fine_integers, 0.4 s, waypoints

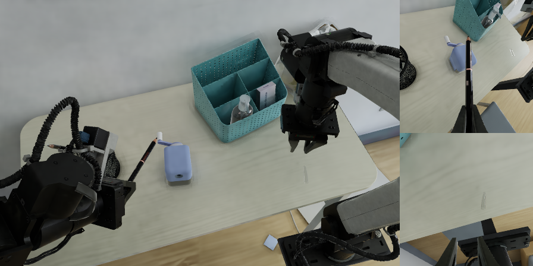R 188 -287 108, -13 3 -99, -33 -94 2, 24. L 146 61 177, 45 -61 -65, -52 -78 36, 7. Camera -119 1 739, 52 -13 -85, -23 -97 1
18800,-28650,10762,-30815,5269,2171,2448,14650,6069,17679,23919,-5297,8483,661

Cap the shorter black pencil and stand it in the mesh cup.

17297,-31000,7784,-30688,4712,2675,2440,14342,4371,20960,22243,-6712,8000,0
